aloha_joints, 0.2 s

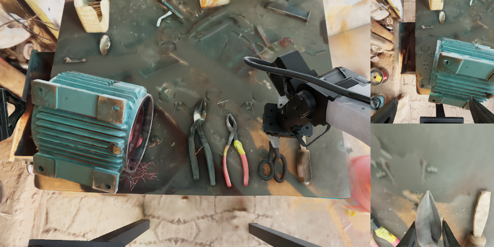R joints 26 112 77 -54 1 31, 325 -151 33, 2 1 -100, -8 -100 -2, 31. L joints 12 78 98 -84 5 11, 278 354 306, 46 1 -89, -1 -100 -1, 92. Camera 155 52 658, 28 3 -96, 2 -100 -2
[0.208, 1.362, 1.712, -1.460, 0.093, 0.200, 1.00, 0.452, 1.960, 1.349, -0.937, 0.009, 0.534, 0.33]

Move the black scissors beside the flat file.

[0.208, 1.362, 1.712, -1.460, 0.093, 0.200, 1.00, 0.450, 2.008, 1.334, -0.924, 0.006, 0.514, 0.00]
